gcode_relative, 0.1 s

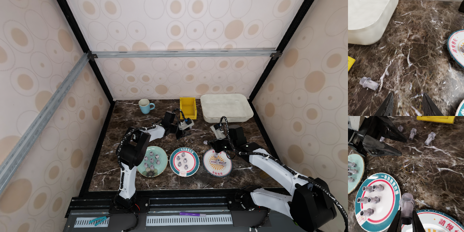R 285 -137 135, 48 56 -67, 49 -81 -32, 14. L 392 -30 87, 16 -85 -51, -98 -17 -2, 37. Camera -107 76 877, 62 -1 -78, -2 -100 0

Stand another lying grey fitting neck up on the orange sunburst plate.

T1 G91 G1 X-15.5 Y-9.8 Z-2.0 A-2.6 B0.6 C-0.8 S7.6
T2 G91 G1 X10.2 Y1.1 Z-2.7 A3.1 B3.4 C6.9 S37.7
